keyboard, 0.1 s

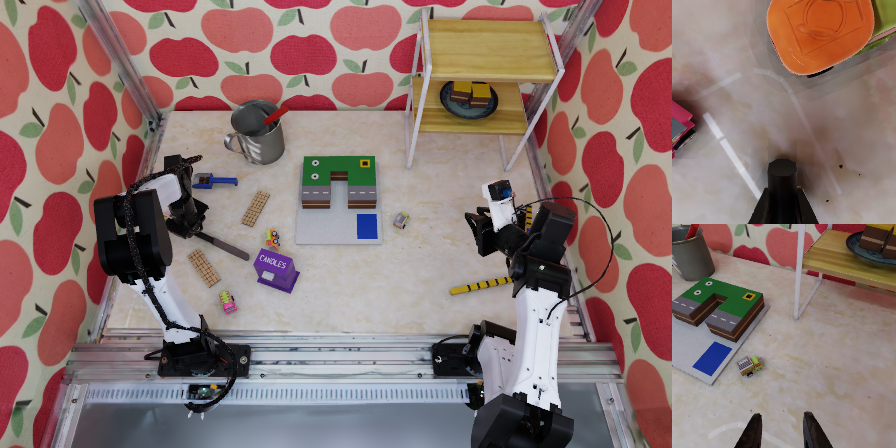R 285 753 437, -37 47 80, 91 0 41, 27. L -396 954 513, -16 98 8, 45 0 89, 16. Camera 968, -1 87 48, 100 1 0

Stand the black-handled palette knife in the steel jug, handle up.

L> r2 s1 x16
